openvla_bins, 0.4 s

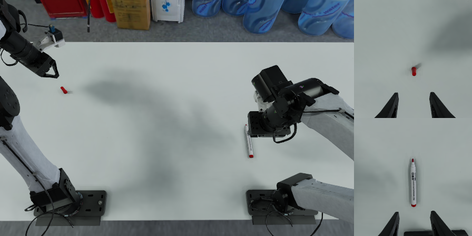R 244 41 673, 0 34 94, 100 0 0, 45. L -420 -153 747, 11 31 94, 82 50 -26, 45. Camera 715, 1 -46 -89

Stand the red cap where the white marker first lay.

done
